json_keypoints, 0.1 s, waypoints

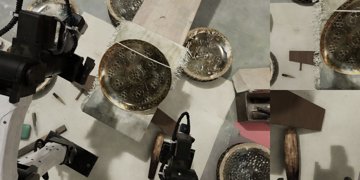R 202 -145 183, 34 0 -94, 21 -98 8, 64. L 273 243 468, 48 0 -88, 0 -100 0, 94. Camera 155 2 1039, 20 10 -98, 47 -88 0
{"right": {"points": [161.9, -144.3, 296.5, 193.4, -103.8, 180.2, 210.9, -185.5, 186.7]}, "left": {"points": [216.3, 243.3, 573.1, 273.3, 186.0, 467.7, 273.5, 300.0, 467.5]}}

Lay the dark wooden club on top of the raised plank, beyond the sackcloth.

{"right": {"points": [147.1, -126.3, 254.4, 186.4, -86.0, 140.6, 199.1, -168.1, 146.3]}}
